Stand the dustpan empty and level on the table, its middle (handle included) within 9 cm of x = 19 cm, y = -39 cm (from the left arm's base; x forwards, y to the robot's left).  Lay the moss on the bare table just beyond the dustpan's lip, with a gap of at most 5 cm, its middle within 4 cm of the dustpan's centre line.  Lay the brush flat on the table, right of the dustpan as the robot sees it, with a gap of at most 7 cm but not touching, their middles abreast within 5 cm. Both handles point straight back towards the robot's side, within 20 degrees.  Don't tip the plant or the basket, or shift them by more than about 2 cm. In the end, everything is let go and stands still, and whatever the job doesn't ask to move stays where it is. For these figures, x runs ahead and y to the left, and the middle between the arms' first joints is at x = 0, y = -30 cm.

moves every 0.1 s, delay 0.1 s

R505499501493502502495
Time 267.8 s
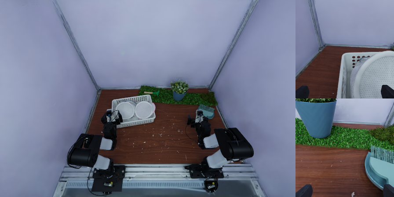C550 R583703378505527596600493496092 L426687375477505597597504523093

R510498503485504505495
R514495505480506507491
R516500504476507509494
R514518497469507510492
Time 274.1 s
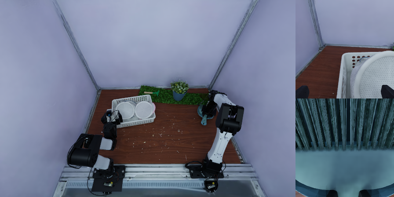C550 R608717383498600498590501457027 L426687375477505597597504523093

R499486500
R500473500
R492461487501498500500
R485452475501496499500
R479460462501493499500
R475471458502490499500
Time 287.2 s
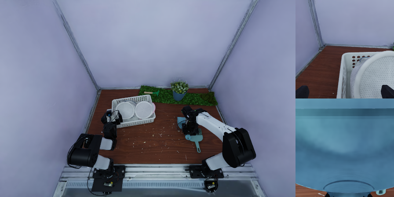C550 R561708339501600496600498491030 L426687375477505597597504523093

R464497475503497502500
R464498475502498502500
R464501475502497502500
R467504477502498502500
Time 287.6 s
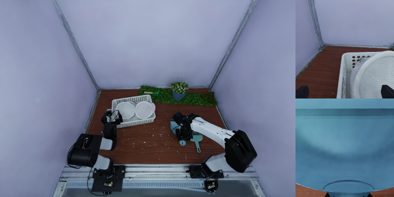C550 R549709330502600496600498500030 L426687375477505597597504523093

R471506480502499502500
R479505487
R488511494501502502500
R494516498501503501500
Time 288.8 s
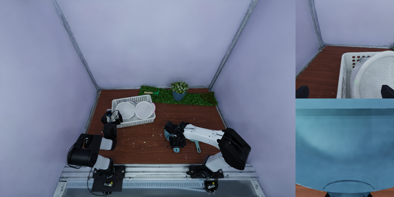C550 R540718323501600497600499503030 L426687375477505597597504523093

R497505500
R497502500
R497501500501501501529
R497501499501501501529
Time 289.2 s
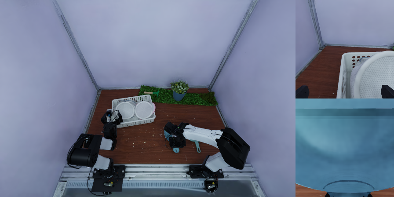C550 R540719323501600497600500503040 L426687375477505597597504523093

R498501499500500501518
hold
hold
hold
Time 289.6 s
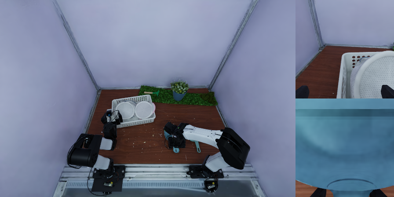C550 R539720323500600498600500503058 L426687375477505597597504523093

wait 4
R501477501
R502454502
R511451514503500500500
R522459523506499501500
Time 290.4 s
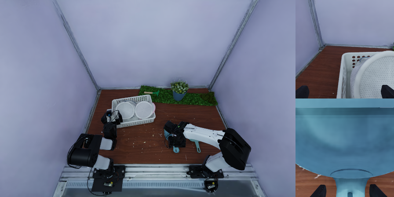C550 R539714324499600498600501502058 L426687375477505597597504523093

R535476524505499497500
R538487525505496496500
R535491530507494496500
R534492534509494498500
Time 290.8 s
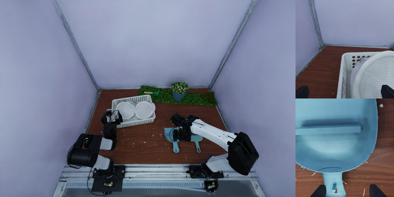C550 R547707331498600501600502498058 L426687375477505597597504523093

R524493526508493498500
R523493528508493499500
R525494530509493498500
R530494536510494499500
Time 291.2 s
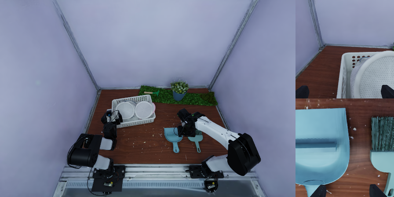C550 R557706340499600506600501500058 L426687375477505597597504523093

R522495529509494498500
R521495530509494498505
R524496533509494498505
R530496539509495498500
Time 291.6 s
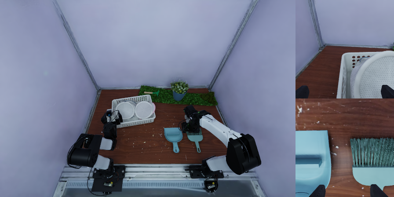C550 R564706346499599512600501501061 L426687375477505597597504523093

R522495532508495499500
R520493535509494499500
R522491538511494499500
R528492544511494499500
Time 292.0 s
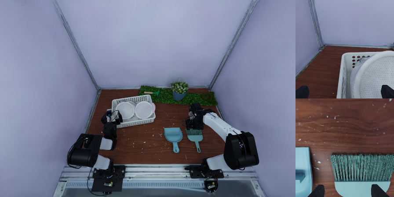C550 R573707354500599516600500502062 L426687375477505597597504523093

R520492536510495499500
R519492537510494499500
R521491538510494500500
R528491544511495500500
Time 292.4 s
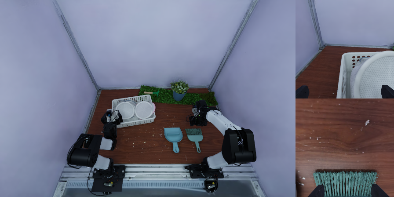C550 R580707362500598521600499503062 L426687375477505597597504523093

R522491536510496500500
R520491537510495500500
R522490539510494500500
R528491545511495500500
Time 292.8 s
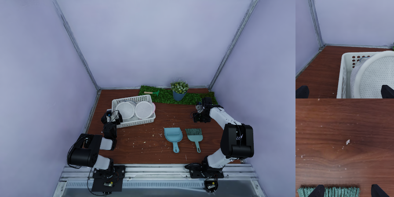C550 R588707370500597526600499503062 L426687375477505597597504523093

R523491536510496499500
R521491536510495499505
R523490538511495499505
R529490545512495499500
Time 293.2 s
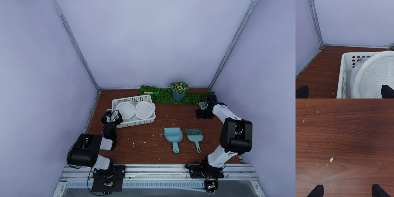C550 R596707379500595531600499504065 L426687375477505597597504523093

R524491536510496499500
R523491536510496499500
R525491538511495499500
R530491544512495499500
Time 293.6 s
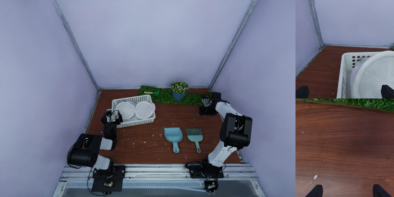C550 R604707387499593537600499505066 L426687375477505597597504523093

R525491535510496499500
R525490535510496499500
R525489537510496499500
R530490544511496499500
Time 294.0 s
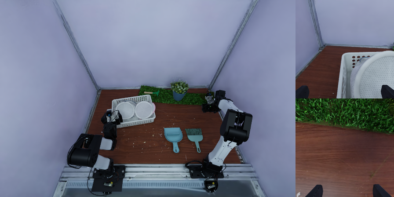C550 R612707396499591542600499505066 L426687375477505597597504523093

R523492535510496499500
R525493533510496499500
R526492535510496499500
R530490541511496499500
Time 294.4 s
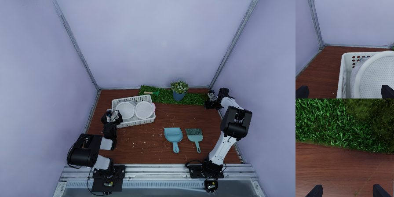C550 R620708404498588547600499506066 L426687375477505597597504523093

R523491534510496499500
R521493528508497499506
R517492525508496499506
R517492526508497499500
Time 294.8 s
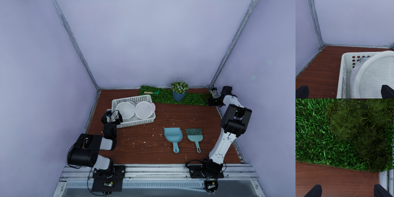C550 R627707413498585552600498507070 L426687375477505597597504523093

R514494522507497499500
R513494519506497499500
R512494517506497499500
R511494516505497499500
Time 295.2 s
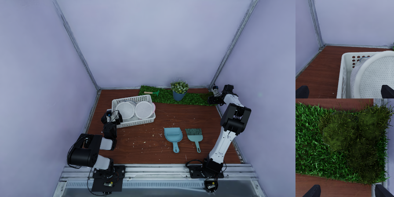C550 R630707417498584555600498508072 L426687375477505597597504523093

R510495515505497499500
R510495515505497499500
R509496513504498499500
R508496511504498499500
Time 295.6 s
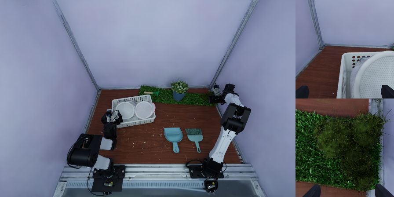C550 R633707420498582557600497508072 L426687375477505597597504523093

R506496509503498500500
R504496507503498500500
R504496507503498500500
R503497506503498499500
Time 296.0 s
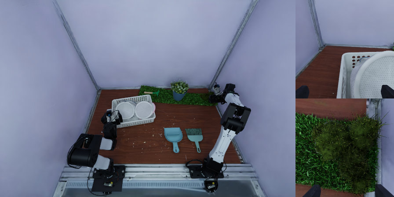C550 R633706421497582557600497508072 L426687375477505597597504523093

R503497506503498499500
R503497506502498499500
R503497506
R502497504
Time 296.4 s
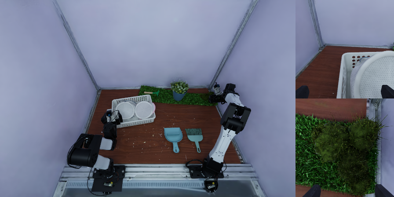C550 R634706422497581558600497510072 L426687375477505597597504523093

hold
hold
hold
R503509507500497500500
R505516513500495500500
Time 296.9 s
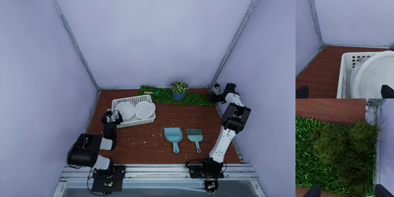C550 R634706423497581559599496511072 L426687375477505597597504523093

R505517512500495500500
R502521508499497501500
R499517505
R499512508
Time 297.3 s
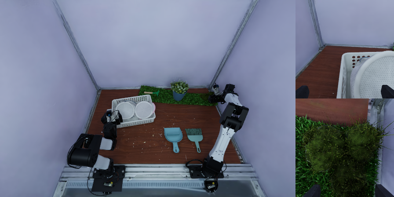C550 R636712426494581558599497514072 L426687375477505597597504523093

R500510509
R500508508
R501507507
R500505506
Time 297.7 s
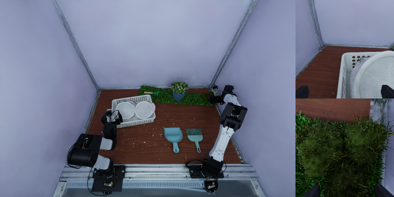C550 R636716428494581558599497514072 L426687375477505597597504523093

R500505507
R500506507
R499506507
R498504505
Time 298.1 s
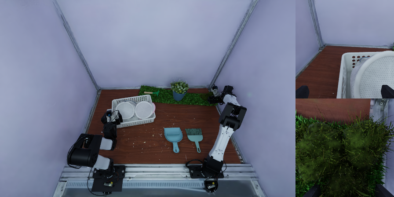C550 R637718429494581558599497514072 L426687375477505597597504523093

R498502504
R498500504500500500495
R498501504500500500495
R497501503500500500490
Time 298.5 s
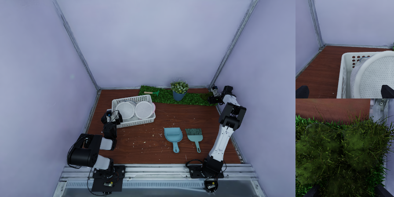C550 R637718429494581559599497514069 L426687375477505597597504523093

R496503501499500500490
R496503500499500500490
R497503500499500500490
R498503500499500500490
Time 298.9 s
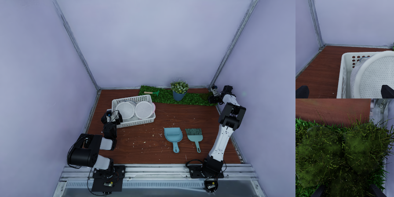C550 R637718430494580559599496515055 L426687375477505597597504523093

R500503499499500500490
R501502499500501500490
R500501499500501500490
R500501499500501500495
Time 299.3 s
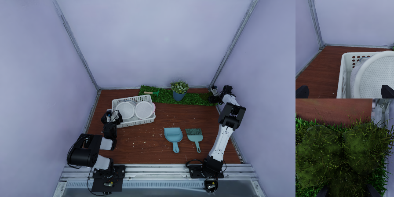C550 R636718430494580559599497515047 L426687375477505597597504523093

R501501499500501500495
R500502499500501500495
R500501499500501500505
hold
